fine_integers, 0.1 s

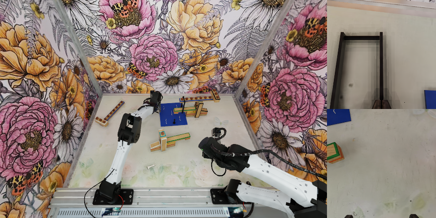R 196 -197 171, 64 -7 -76, -13 -99 -2, 54. L 624 123 16, 71 9 -70, 14 -99 1, 2. Camera -124 54 866, 64 -1 -77, -1 -100 1
19561,-19708,17097,29179,-1926,10699,5428,62436,12269,1644,-28540,-2061,-11961,243

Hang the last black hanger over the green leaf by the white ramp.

19564,-19708,17084,29174,-1920,10697,5384,62264,12093,3555,-28571,-2048,-11883,0
